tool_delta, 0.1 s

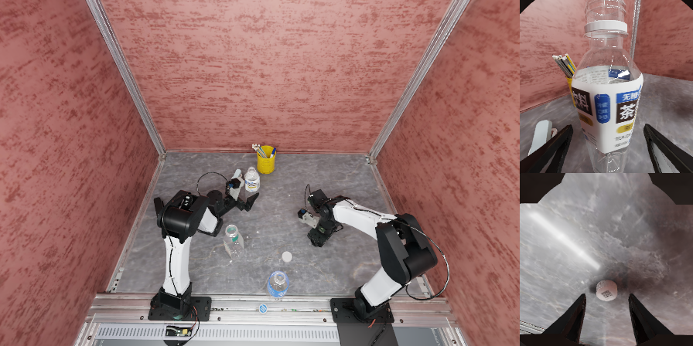R 254 851 364, 1 100 -1, 71 0 71, 55. L -34 777 558, 72 4 69, 69 2 -72, 91. Camera 875, 1 77 64, 100 -2 0

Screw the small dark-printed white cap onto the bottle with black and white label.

R504500507499501502499 L496500508501500498500
